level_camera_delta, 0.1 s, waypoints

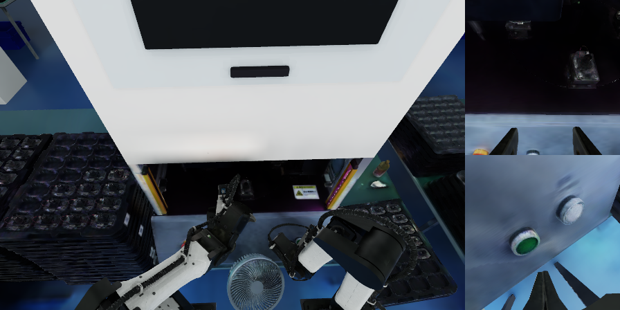R 243 890 275, 32 81 49, 84 -1 -54, 0. L -31 699 348, -3 60 80, 100 0 3, 48. Camera 1045, -1 77 63, 100 1 0

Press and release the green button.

R495510525500499501501 L500502500500500500501
